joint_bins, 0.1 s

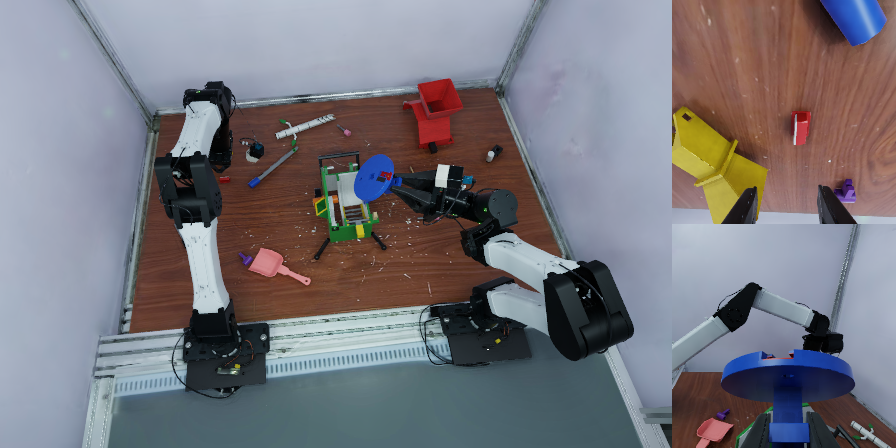R joints 15 60 16 71 -55 12, 213 -104 291, 29 93 24, 93 -34 17, 19. L joints -3 135 123 -75 -15 90, 470 327 74, 6 25 -97, -100 4 -5, 34. Camera -199 45 936, 46 -2 -89, -9 -100 -2

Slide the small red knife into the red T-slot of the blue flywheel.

128 128 128 128 128 128 0 128 128 128 128 128 127 96
